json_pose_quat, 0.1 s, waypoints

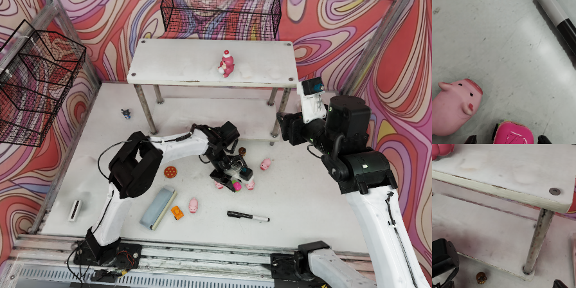R 305 -210 358, 84 35 -41, 38 -92 0, 63. L 247 -88 34, -34 -52 -78, -83 56 0, 39. Camera -122 -44 853, 54 4 -84, 6 -100 0
{"right": {"position": [0.305, -0.210, 0.358], "rotation": [0.105, -0.824, -0.163, -0.533], "gripper": 0.063}, "left": {"position": [0.247, -0.088, 0.034], "rotation": [0.288, 0.445, -0.833, 0.157], "gripper": 0.039}}

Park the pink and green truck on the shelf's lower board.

{"right": {"position": [0.289, -0.247, 0.318], "rotation": [0.079, -0.841, -0.133, -0.519], "gripper": 0.064}, "left": {"position": [0.243, -0.088, 0.030], "rotation": [0.293, 0.449, -0.830, 0.155], "gripper": 0.024}}
